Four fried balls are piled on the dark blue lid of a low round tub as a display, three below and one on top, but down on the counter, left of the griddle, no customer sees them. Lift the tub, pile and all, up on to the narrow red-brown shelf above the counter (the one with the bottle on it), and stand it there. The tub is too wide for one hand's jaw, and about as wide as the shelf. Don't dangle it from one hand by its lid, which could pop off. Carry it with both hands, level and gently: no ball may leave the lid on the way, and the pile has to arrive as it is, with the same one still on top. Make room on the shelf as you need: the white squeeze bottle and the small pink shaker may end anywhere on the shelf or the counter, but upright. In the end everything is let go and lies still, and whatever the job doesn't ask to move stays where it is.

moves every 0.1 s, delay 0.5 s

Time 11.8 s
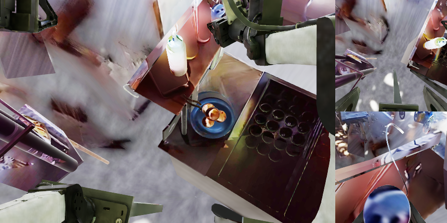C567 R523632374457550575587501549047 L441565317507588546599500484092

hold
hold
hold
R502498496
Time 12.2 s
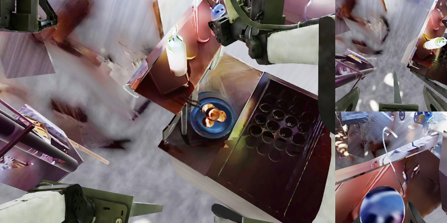C567 R523632374456549575587501550047 L441565317507588546599500484092

R505495492
R510489481
R514483470
R509471462502500500505
R502461461505500501505
R497465465505500501500
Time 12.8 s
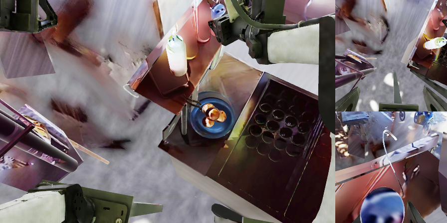C567 R523631374456548576587501550047 L441565317507588546599500484092

R489472464503500501508
R483478461502501502508
R479478458503502502500
R481482470502502502500
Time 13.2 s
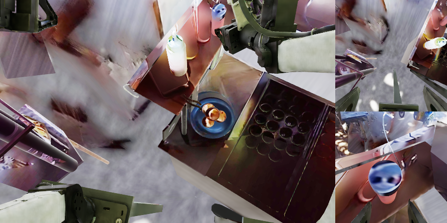C567 R527630366457550575587502549051 L441565317507588546599500484092

R482483471502502502509
R482485467502503502509
R477482460502503502500
R482484470502503502500
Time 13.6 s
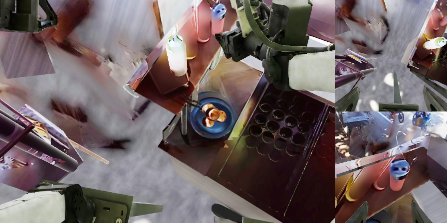C567 R526622355456546577587500549059 L441565317507588546599500484092

R481486473502504502505
R479490472501505502505
R476491470501504502500
R484490478501504502500
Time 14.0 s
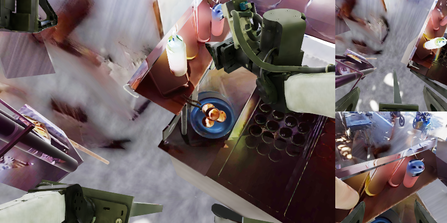C567 R519618346455543578587500550068 L441565317507588546599500484092

R489494483500505501500
R488497485500505501500
R487498484500504501500
R489497486500503501500
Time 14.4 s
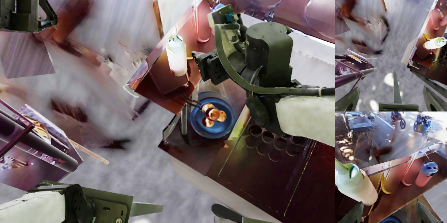C567 R511614338454541579586500550073 L441565317507588546599500484092

R492497487500503501500
R493496488500503501500
R493496488
R494496488
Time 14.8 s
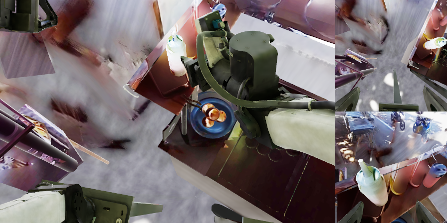C567 R506613334455540580587500549073 L441565317507588546599500484092

R493496488
R495496489
R498496491
R500496492
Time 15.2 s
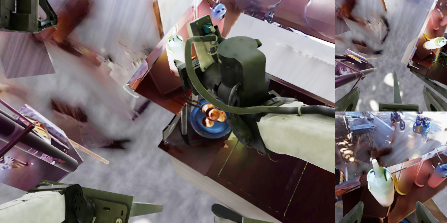C567 R502613333456540580587499549073 L441565317507588546599500484092

R500496492
R500496492
R500496492
R501497493
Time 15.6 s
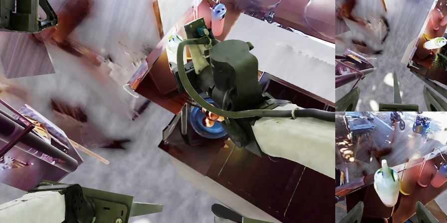C567 R500613332456540580588499548073 L441565317507588546599500484092

R501499495
R501500497
hold
hold
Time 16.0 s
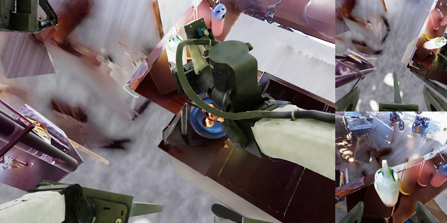C567 R500613331456540581588500548073 L441565317507588546599500484092

hold
hold
R497503504
R494504508
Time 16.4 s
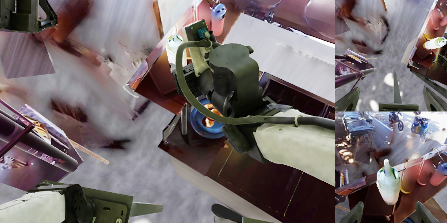C567 R500612330457539581588500547073 L441565317507588546599500484092

R490508516
R486510523
R487507522
R488504521
R489502520
R489503520
R491504517
R492503515
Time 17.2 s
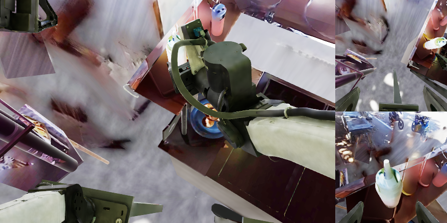C567 R498614333457541581588500547073 L441565317507588546599500484092

R492503515
R492503515
R491504515
R492503514
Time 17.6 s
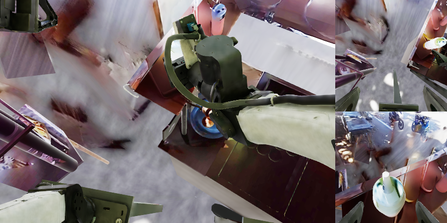C567 R496616337457540581588500547073 L441565317507588546599500484092

R494502511501500500495
R495501509501500500495
R496502508501500500492
R496502508501500500492
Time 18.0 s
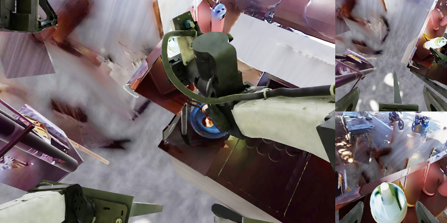C567 R495616339457540581588500547073 L441565317507588546599500484092

R496502508501500500492
R497501506501500500492
R498500504501500500492
R499500502500500500492
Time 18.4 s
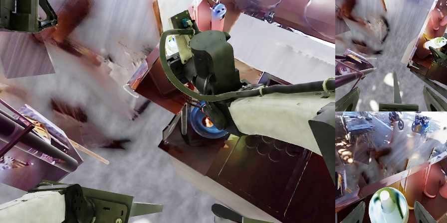C567 R494617340457540581588500547065 L441565317507588546599500484092

R499500501500500500492
R499501500500499500492
R500501500500499500492
R500502499500499500495
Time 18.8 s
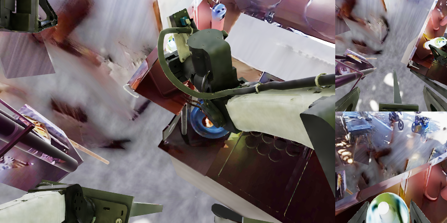C567 R493617342457540581589500547054 L441565317507588546599500484092

R500501499499500500495
R500501499499500500506
hold
hold
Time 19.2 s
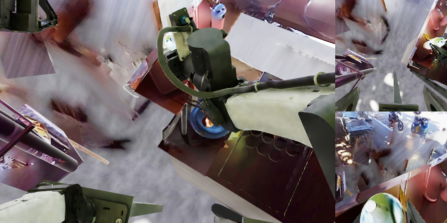C567 R493617342457539582589500546046 L441565317507588546599500484092

hold
R500499500 L503502499501502501500
R500497500 L506504499501503502500
R501491501 L514510496504508504495
R502485502 L521512494506512506495
R507481510501502500500 L527515489508515508493
R511477519502504501500 L530518489509517510495
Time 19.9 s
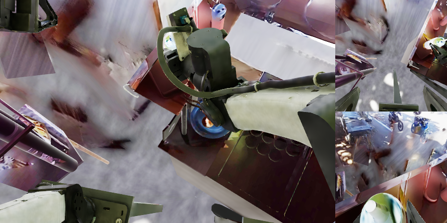C567 R493617343457539582589500546046 L441565317507588546599500484092

R510477517503503502500 L518513491506511508500
R515478528505505502500 L514512492505510508495
R520485535504507502500 L516513494507511509495
R520490536503507501500 L518514493507511508500
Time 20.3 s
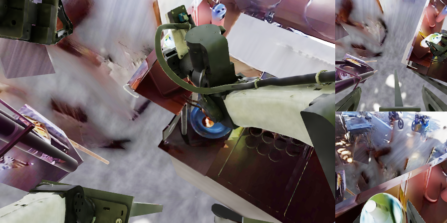C567 R492617343458542581589500546046 L447569317510587548597503475086

R522496537501507501500 L517514493507511508495
R523497539501507500500 L518514494508512509495
R522494539502507501500 L517513494507511509500
R523496539502507501500 L520515493508513510495
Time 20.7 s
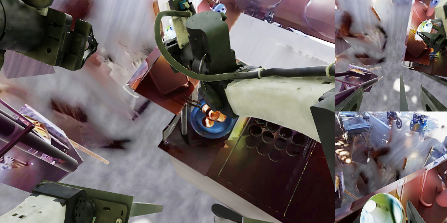C567 R494613349460541582590500544046 L456575314512584552591511460080

R523498540502507501500 L523518493509514510495
R519498530502506500500 L515513495507510508500
R517501523502505500500 L516514495508511509495
R514503519502504500500 L521515495510514509495
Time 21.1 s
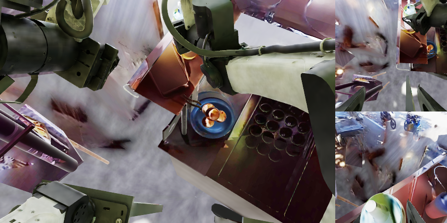C567 R499613360466541584593500537046 L464581312515582555583520448074

R512501515502503501500 L515513495507511508500
R513502511502503501500 L515514495507511509494
R511500508502502501500 L522515496510513509494
R510501507 L517513495507511508500
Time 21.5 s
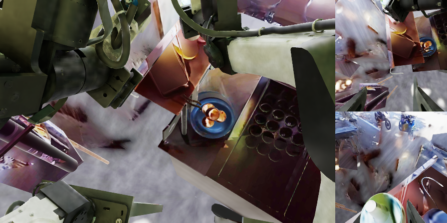C567 R503615370470541586595500532046 L472587309518579558572530437068

R510501506 L514515495506510509495
R510501506 L515513498507510508495
R510502506 L517516496507511509500
R510502506 L509512498505507508500
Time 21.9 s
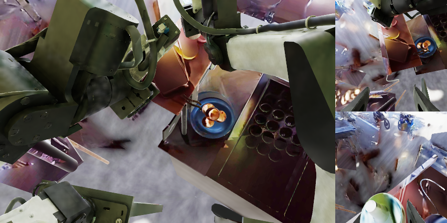C567 R504617373471541587595500531046 L481592308522576561559539430061

R510502505 L507509499505506507500
R509502504 L508507500505505505500
R506502502 L509509499505506505500
R503502501 L507509499504505505500
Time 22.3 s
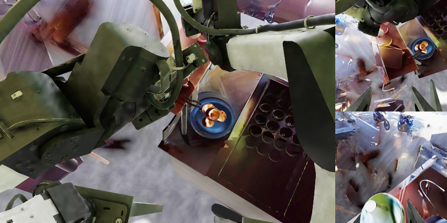C567 R504617373471540587595500531046 L488596305526574562547547425055

R502502500 L505507499503504505500
R501502500 L504506499503503504500
R501501500500501500514 L505505499503503503495
R501502500500501499513 L505506499503503503495
